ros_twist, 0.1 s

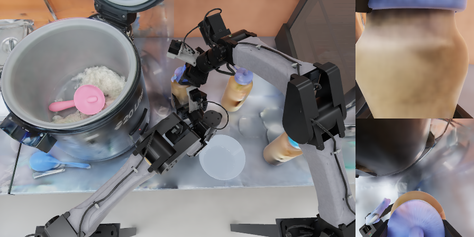R 484 21 208, 15 56 -81, 95 -31 -3, 57. L 475 20 105, 92 40 -3, 40 -92 -1, 74. Camera 36 70 885, 40 -3 -92, -3 -100 2

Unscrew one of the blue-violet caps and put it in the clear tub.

right_twist: {linear: {x: 0.017, y: 0.011, z: 0.006}, angular: {x: 0.02, y: -0.09, z: 0.37}}
right_gripper: {position: 0.017}
left_twist: {linear: {x: 0.000, y: 0.000, z: 0.000}, angular: {x: 0.00, y: 0.00, z: 0.00}}
left_gripper: {position: 0.033}
